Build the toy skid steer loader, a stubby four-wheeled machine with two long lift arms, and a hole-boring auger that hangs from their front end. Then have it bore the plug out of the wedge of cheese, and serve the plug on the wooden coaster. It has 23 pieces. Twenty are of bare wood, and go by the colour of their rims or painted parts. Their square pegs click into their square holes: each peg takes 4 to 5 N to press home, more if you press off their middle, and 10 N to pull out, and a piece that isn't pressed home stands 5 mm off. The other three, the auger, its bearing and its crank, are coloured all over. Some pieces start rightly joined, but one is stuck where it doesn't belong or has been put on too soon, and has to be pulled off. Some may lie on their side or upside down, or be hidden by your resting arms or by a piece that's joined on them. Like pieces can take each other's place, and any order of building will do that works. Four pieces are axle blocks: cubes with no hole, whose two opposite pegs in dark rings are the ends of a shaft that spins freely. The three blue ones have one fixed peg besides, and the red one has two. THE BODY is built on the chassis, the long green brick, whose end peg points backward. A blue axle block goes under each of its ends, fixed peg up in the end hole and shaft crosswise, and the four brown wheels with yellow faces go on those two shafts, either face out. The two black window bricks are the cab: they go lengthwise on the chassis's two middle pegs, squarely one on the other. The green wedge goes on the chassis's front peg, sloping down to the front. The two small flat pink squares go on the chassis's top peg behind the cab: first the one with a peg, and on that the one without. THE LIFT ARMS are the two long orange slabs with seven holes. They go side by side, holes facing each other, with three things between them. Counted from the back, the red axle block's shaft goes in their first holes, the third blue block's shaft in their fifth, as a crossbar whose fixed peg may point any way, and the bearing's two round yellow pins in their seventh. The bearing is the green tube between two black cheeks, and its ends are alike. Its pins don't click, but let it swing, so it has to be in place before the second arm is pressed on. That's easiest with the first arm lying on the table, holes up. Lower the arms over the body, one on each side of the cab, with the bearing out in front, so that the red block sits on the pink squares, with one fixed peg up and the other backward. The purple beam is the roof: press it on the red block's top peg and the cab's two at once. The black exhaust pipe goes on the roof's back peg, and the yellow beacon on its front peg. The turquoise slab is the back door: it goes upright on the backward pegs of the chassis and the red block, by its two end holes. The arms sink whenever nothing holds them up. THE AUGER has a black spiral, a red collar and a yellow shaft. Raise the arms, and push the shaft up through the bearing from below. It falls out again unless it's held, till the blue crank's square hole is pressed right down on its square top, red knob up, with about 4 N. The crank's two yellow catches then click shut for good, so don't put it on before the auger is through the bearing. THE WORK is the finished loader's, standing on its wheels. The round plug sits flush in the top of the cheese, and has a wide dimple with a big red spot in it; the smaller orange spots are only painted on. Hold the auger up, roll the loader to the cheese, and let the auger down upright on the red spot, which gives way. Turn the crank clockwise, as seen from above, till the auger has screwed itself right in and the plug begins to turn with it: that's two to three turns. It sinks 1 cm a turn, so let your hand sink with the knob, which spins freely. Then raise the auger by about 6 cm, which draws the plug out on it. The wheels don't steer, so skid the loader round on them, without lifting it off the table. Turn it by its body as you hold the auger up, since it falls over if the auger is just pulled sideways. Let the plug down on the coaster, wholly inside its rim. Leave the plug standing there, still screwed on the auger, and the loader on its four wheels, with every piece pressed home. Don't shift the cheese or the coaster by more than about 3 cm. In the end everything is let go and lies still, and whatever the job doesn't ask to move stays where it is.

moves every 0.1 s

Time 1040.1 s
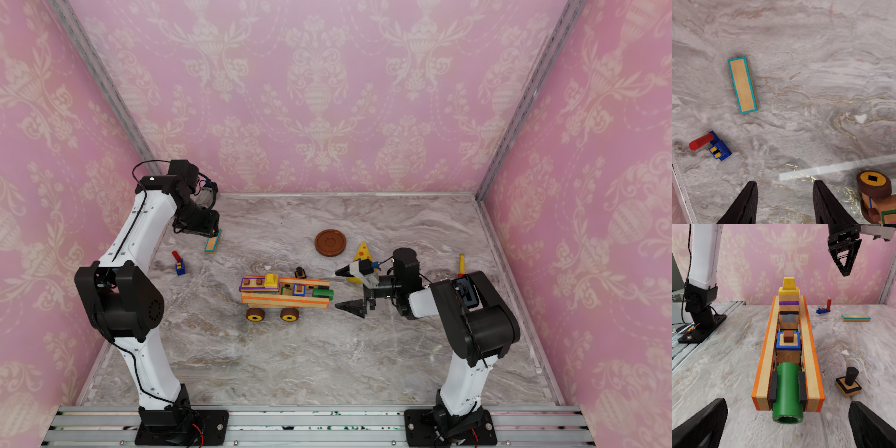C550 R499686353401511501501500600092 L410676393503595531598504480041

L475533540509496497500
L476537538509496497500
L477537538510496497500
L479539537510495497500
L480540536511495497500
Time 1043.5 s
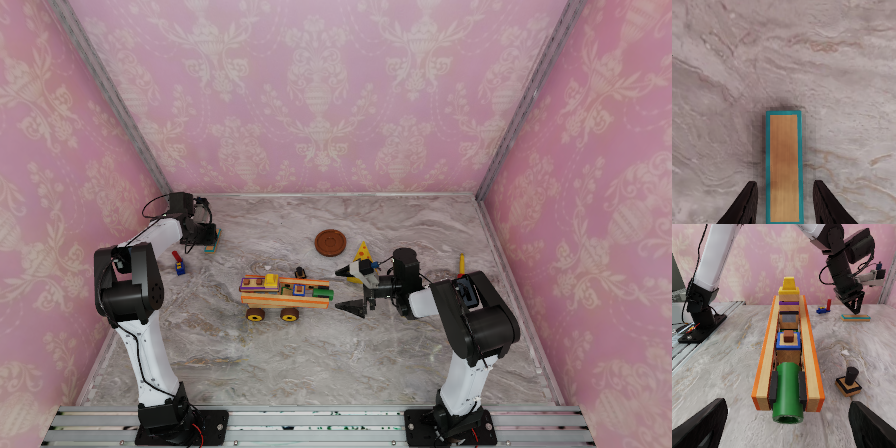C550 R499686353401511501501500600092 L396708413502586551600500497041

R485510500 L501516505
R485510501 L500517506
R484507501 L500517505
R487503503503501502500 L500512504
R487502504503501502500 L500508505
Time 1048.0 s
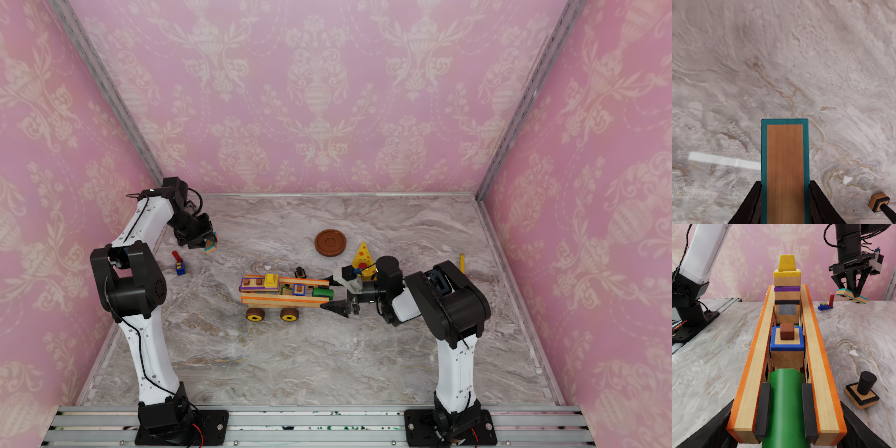C550 R489694353401511501501500600067 L404698399523595519586471541031

L522486456480483480490
L522484456481483480490
L523483455481483480490
L524483452481483480490
L525481452481483480490
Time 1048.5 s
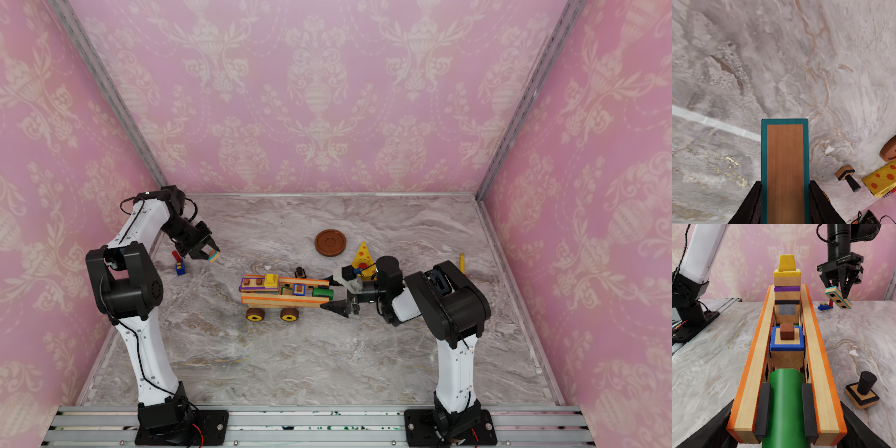C550 R489694353401511501501500600067 L409698388538592507569466564031

L525480453481483479490
L525481455481483479490
L526482455481483479490
L527483455480483479490
L527482456480483478490
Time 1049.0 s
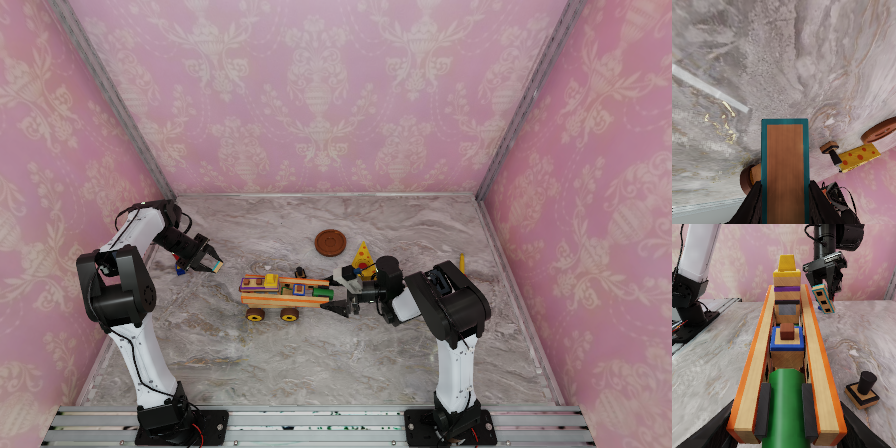C550 R489694353401511501501500600067 L415697376555584499549469582031

L527482458481483478490
L527482458480482478490
L528483459480482478490
L529483461481482478490
L523483472486487483490
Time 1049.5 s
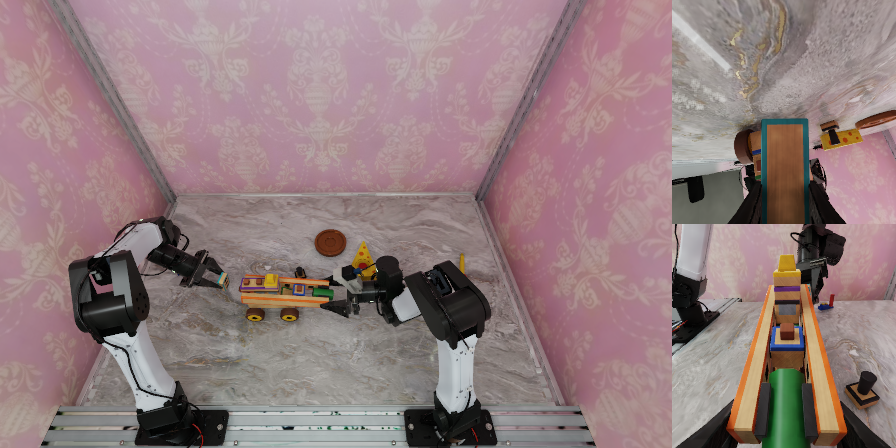C550 R489694353401511501501500600067 L422697363571571495526480594031

L521483476488487484490
L520484479489488485490
L520486475487488484490
L517485480490490487490
L515486484491491488490
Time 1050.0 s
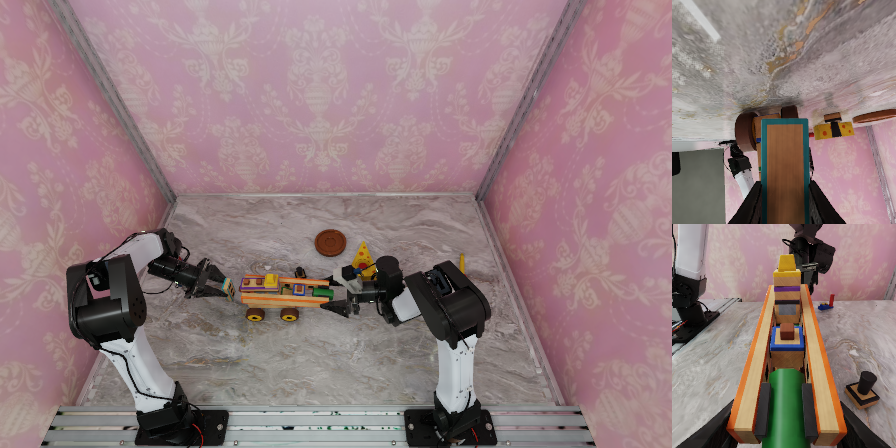C550 R489694353401511501501500600067 L426697358578562497514488598031

L515486486492492489490
L516487485491492488490
L516488484491492488490
L516487484491493489490
L515486485491493489490
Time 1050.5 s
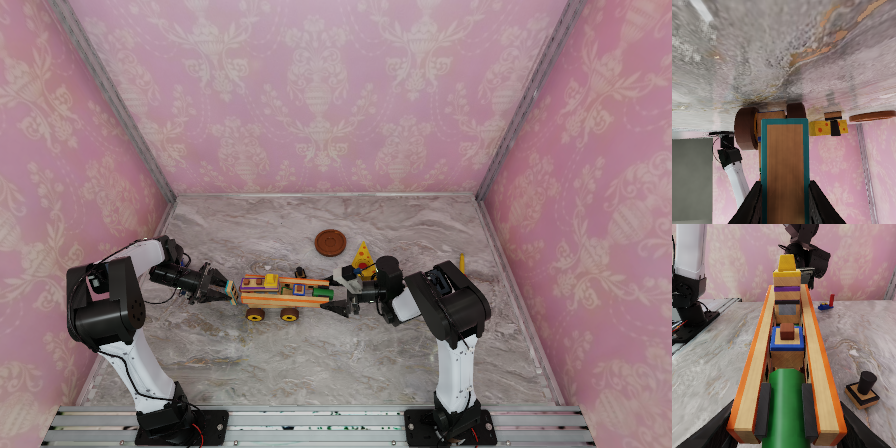C550 R489694353401511501501500600067 L429698356582558499506492600031

L513485487492494490490
L512486487493495491490
L510486488494496492490
L509485488495497492490
L509485488495497493490
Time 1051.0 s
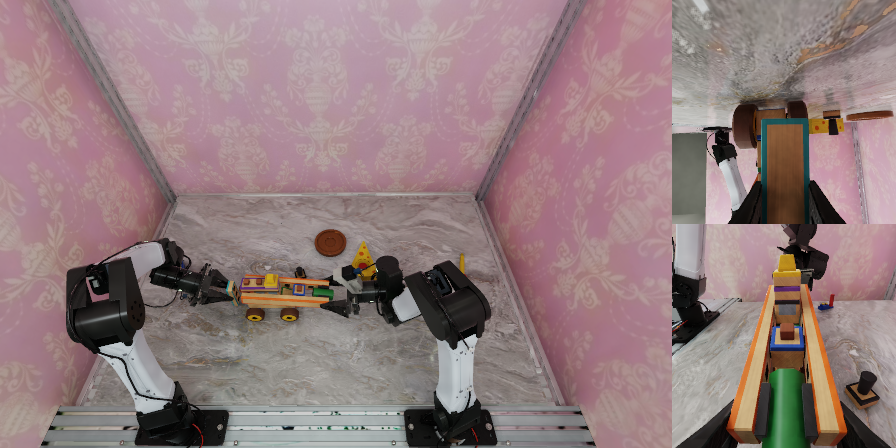C550 R489694353401511501501500600067 L430698356583555501503494600031

L509485488495497493490
L508487489495498494490
L506491492495499495490
L504496493495499497490
L502499495497500499490
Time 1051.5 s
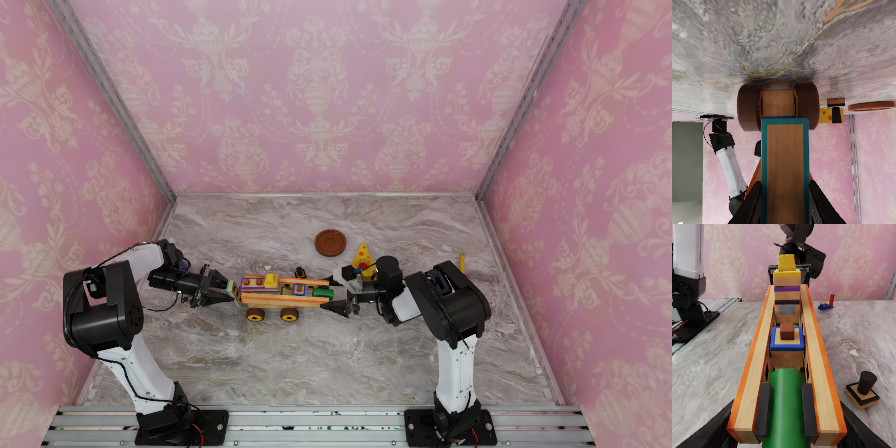C550 R489694353401511501501500600067 L432694354586550501500497600031

L501500497
hold
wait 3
L502500500
L505499499500501500490
L508498499
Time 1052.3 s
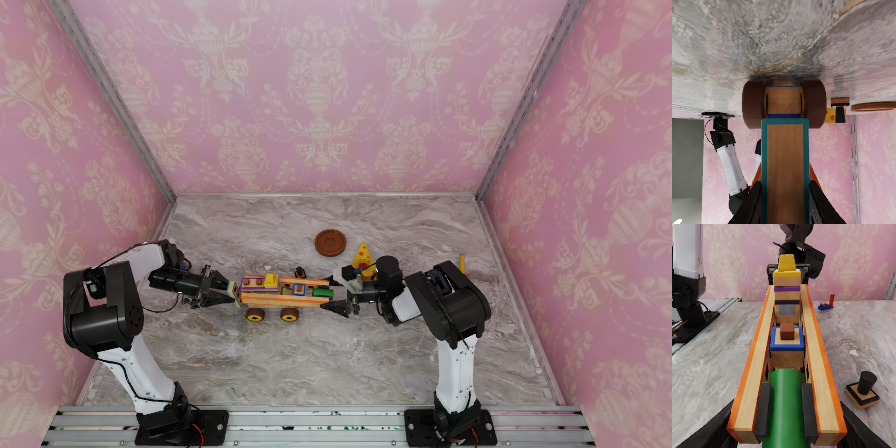C550 R489694353401511501501500600067 L433694353586550500501499600031

L507499499500501500490
L504500500
L501501502
L500502502
L500502502
L500502502
L500502502
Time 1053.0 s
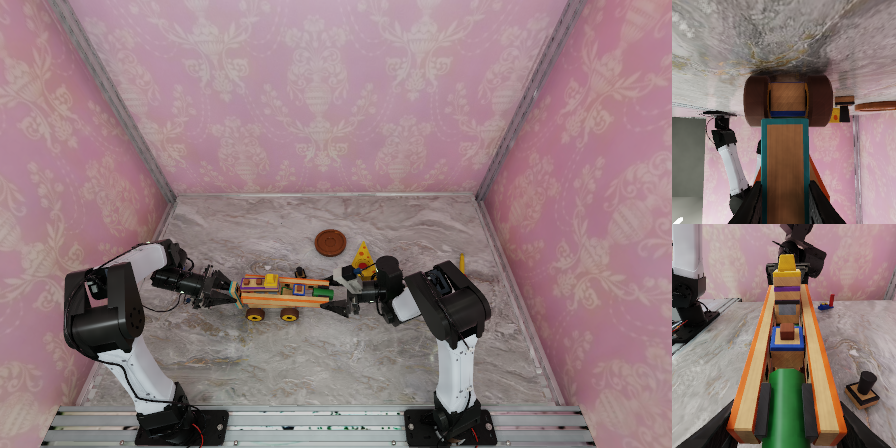C550 R489694353401511501501500600066 L434693352586550499502500600031

L500502502
hold
hold
hold
hold
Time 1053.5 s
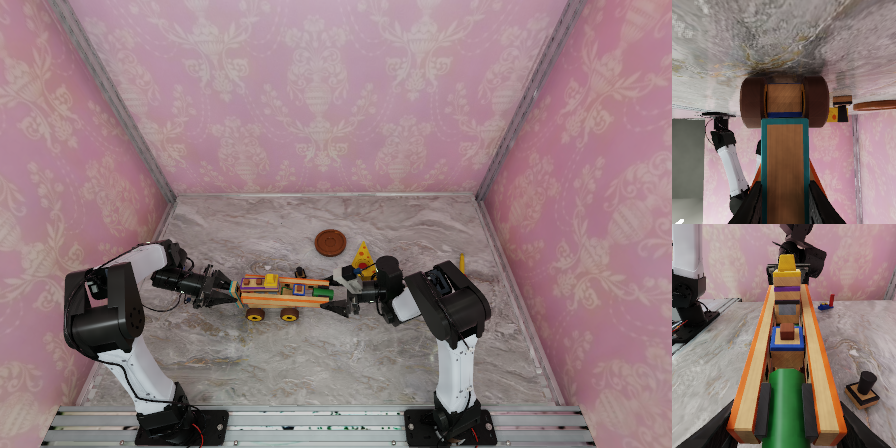C550 R489694353401511501501500600066 L434694353586550500502498600031

hold
L500501499499500500507
L501501499
L502501500
L503501500
L503500500
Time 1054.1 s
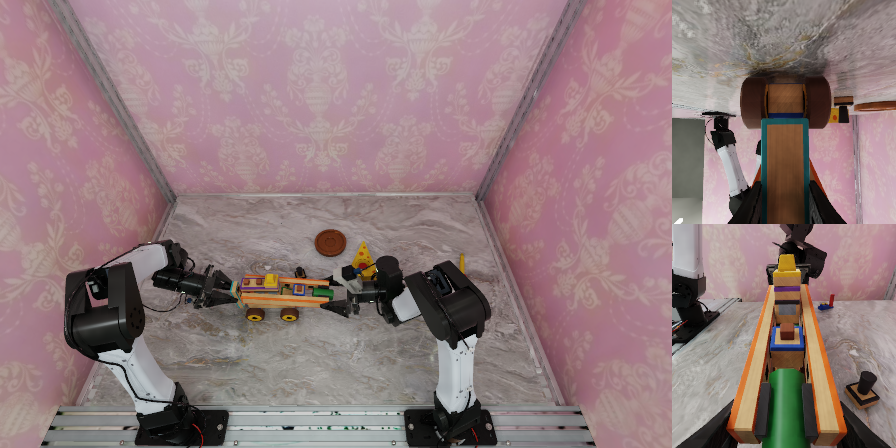C550 R489694353401511501501500600066 L435694353586550499502499600031

L503500500
L503500500
L504499501
L503498501
L503498501
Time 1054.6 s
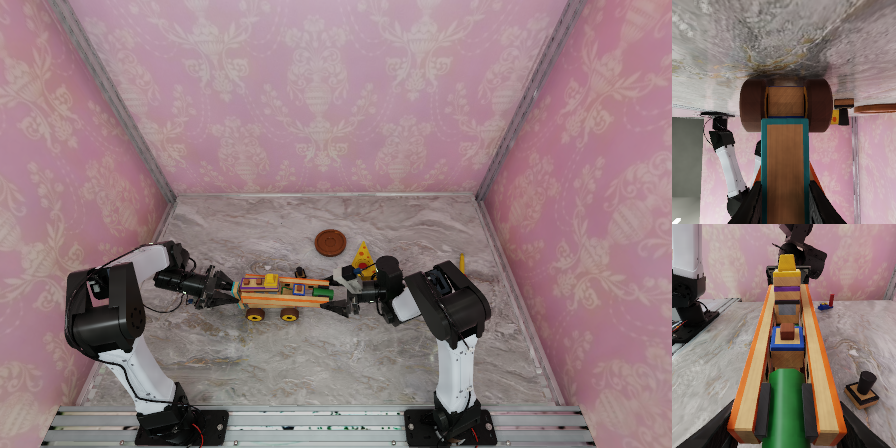C550 R489694353401511501501500600066 L435695353586550499501500600031

L503497500
L503497500
L503497500
L503497500
L503497500
L503497499
L503497499
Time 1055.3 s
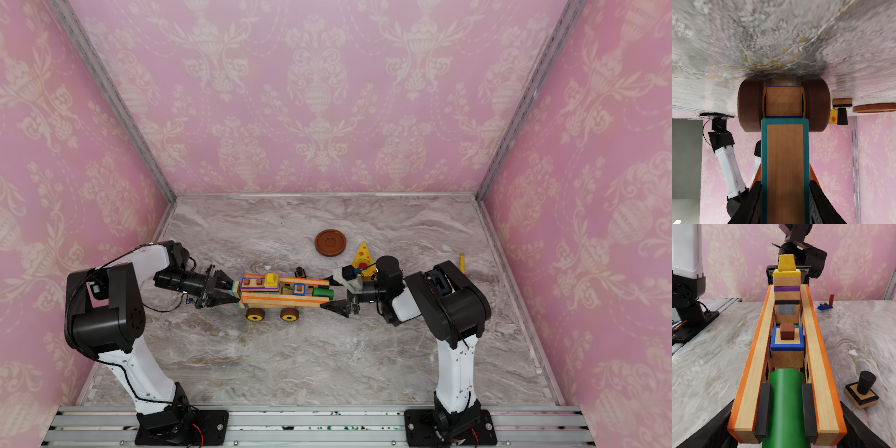C550 R489694353401511501501500600066 L435694353586551500501499600031

L503498498
L502499498
L502499498
hold
L497500500
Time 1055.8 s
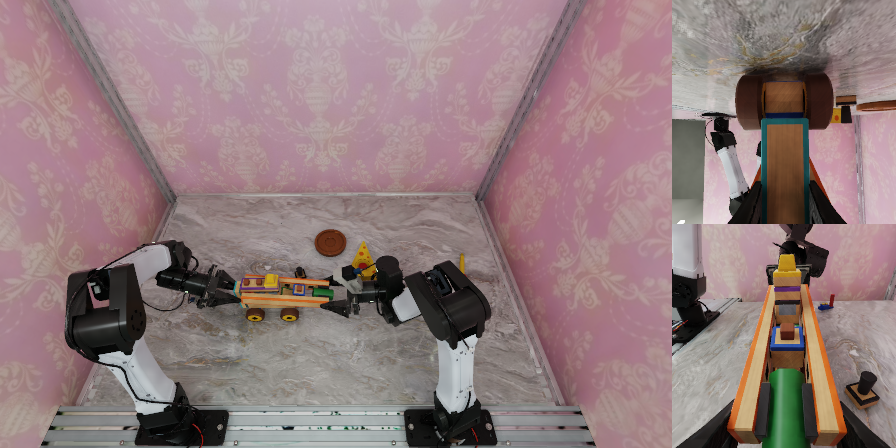C550 R489694353401511501501500600066 L436694353586551499502499600031

L497500500
L497500500
L498500500
L498500500
hold
R497499497500499501507 L503499499500500498500
R494499495501498501500 L506497499500501497500
R492498494 L509497499500501496500
R491497493501496501500 L511496499500501496500
R491497492501496501500 L511495499500501495500
R492497493501496501500 L514494499500502494500
R492498493501496501500 L517493499500502493500
R492497493501496501500 L517493499500502493500
R492497493501496501500 L517493499500502493500
R492497493501496501500 L517493499500502493500
R492497493501496501500 L517493499500502493500
R492497493501496501500 L517493499500502493500
R493498493501496501500 L517493499500502493500
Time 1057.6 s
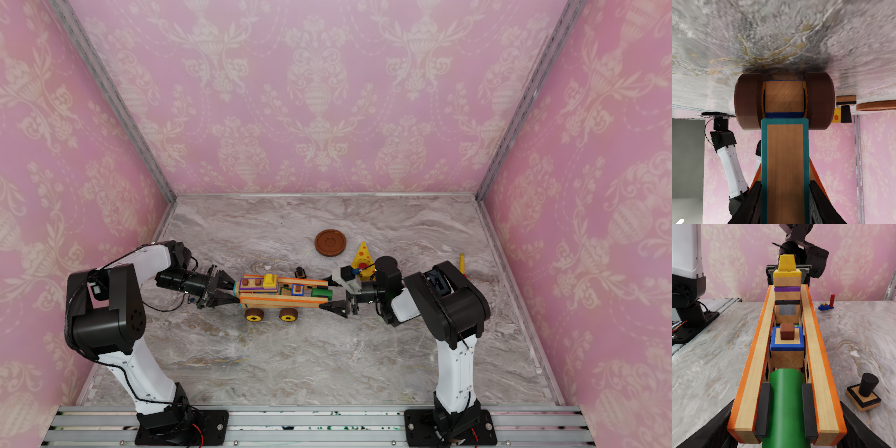C550 R488694353401511501501500600066 L436694353586550499502499600031

R493498493501496501500 L516493499500502493500
R493498493501496501500 L516493499500502493500
R493498493501496501500 L516493499500502493500
R493498493501496501500 L516493499500502493500
R493497493501496501500 L516493499500502493500
R493498493501496501500 L516493499500502493500
R493498493501496501500 L516493499500502493500
R493498493501496501500 L516493499500502493500
R493498493501496501500 L516493499500502493500
R493498493501496501500 L516493499500502493500
R491497492501496501505 L519491498500502493500
R489496490502496501500 L521489498500502492500
R487496489502495501500 L523488498500503491500
R487495489502494501500 L525486498501503490500
R486495488502494501500 L525484498501503489500
R486495488502494501500 L526482498501503489500
R486495488502494501500 L526485499501503489500
R486495488503494501500 L526487501501503489500
R486495488503494501500 L526487498501503489500
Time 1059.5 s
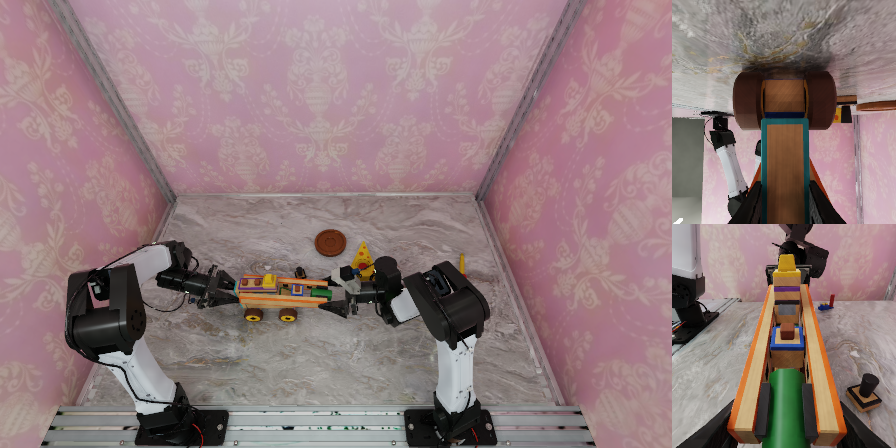C550 R488694353401511501501500600066 L437694353587550499502499600031

R486495488503494501500 L526487494501503489500
R486495488503494501500 L526486496501503489500
R486495488503494501500 L526485498501503489500
R489496490502495501500 L521488498501503491500
R491497492502496501500 L517491498501503493500
R493497493501496501500 L515493498501503494500
R494497494501497501500 L513494498501502495500
R496498495 L510495499501502497500
R497498497501498501500 L507497499501502498500
R499498498 L505498499
R500499499501499501500 L503499500501501499500
L504499499
L504499500
L504499500
L504499499
L504499499
L504499500
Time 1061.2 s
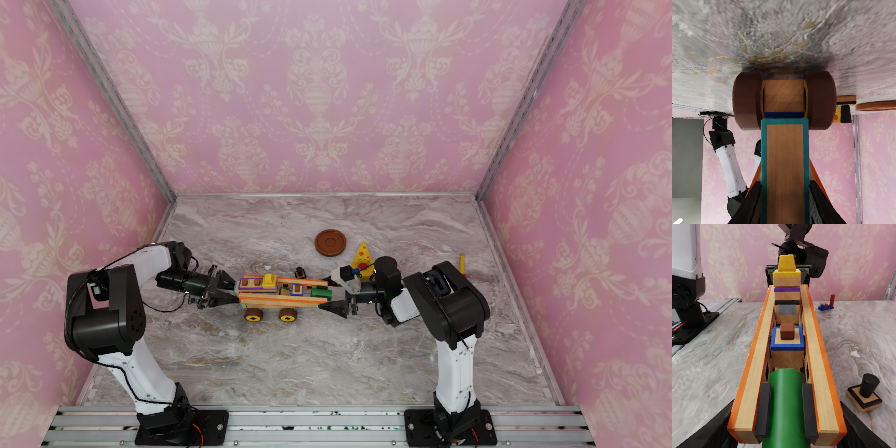C550 R488693353401511501501500600066 L437694353587550499501499600031

L504499500
L504499499
L503499500
L503499500
L503499500
L503499500
L503499500
R500499500501500500514 L502500500500501500514
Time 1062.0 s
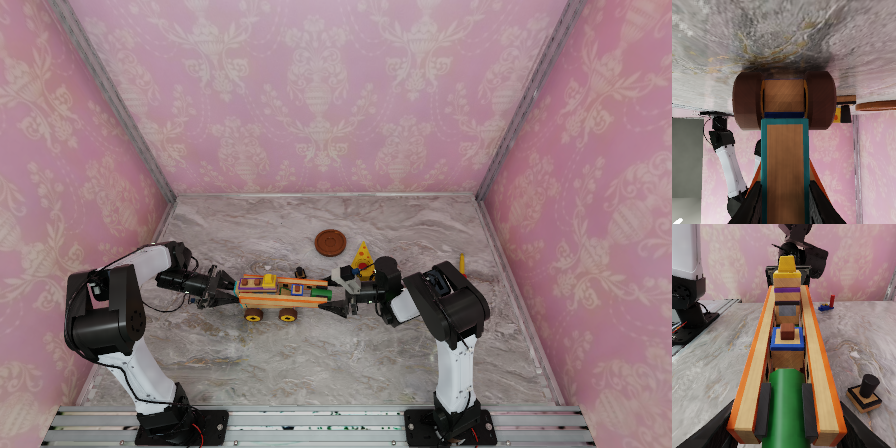C550 R488693353401510501501500600068 L437694353587550499501499600033

L500500500500500500500
R501501500499500500522 L499501500500500501519
R503504502497501499513 L494504501500499503511
R504505503496502498507 L493504502500499503506
R503506503496502498500 L492504502500499503500
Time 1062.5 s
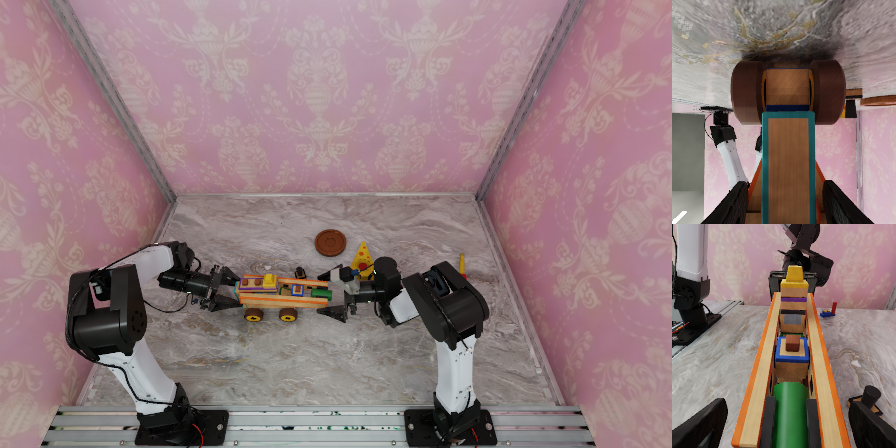C550 R487692352400508500499497600091 L439693352588547498502499600055

R503506502496501498500 L492504502500499503500
R502505501497501498500 L492504502500499503500
R502504502 L494504502500499503500
R501502502 L494504502500500503500
R501500502 L495504502500500503500
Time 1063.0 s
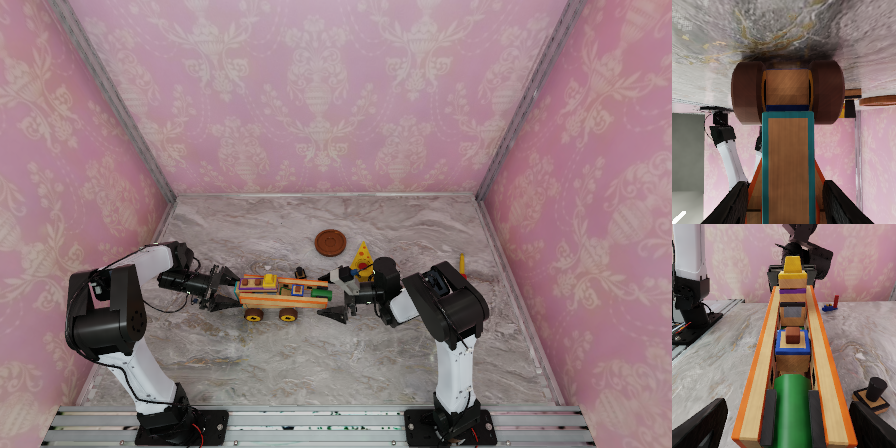C550 R487693352401510499499501600092 L438693352588547499502499600055

R501499502 L496504501500500503500
R511491502 L490502501500500503500
R521484502 L484498501
R529477500 L478495502
R531476495 L478494500
